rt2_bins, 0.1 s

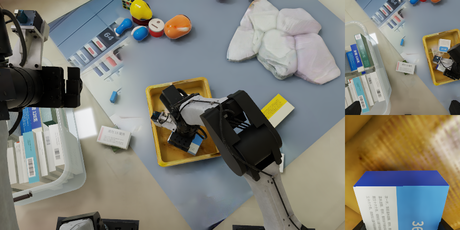R 306 4 50, -4 -1 -100, 91 -41 -3, 68. L 276 270 488, 47 0 -88, 0 -100 0, 95. Camera 50 40 971, 34 1 -94, 4 -100 1

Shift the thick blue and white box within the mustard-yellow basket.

0 124 132 128 129 127 158 79 128 128 128 128 128 128 0
